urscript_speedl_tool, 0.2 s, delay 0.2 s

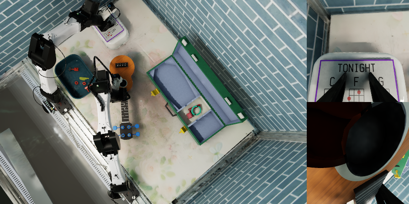R -153 1204 176, 45 89 -2, 89 -45 7, 47. L -242 1184 604, 46 82 35, 60 0 -80, 49. Camera 1269, 0 99 13, 100 0 0

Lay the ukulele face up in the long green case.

speedl(in_tool([-0.001, -0.002, 0.003, 0.01, -0.02, -0.01]), a=5) # right
rq_move(247) # right
speedl(in_tool([0.003, -0.002, -0.001, 0.00, 0.00, 0.00]), a=5) # left
rq_move(120) # left
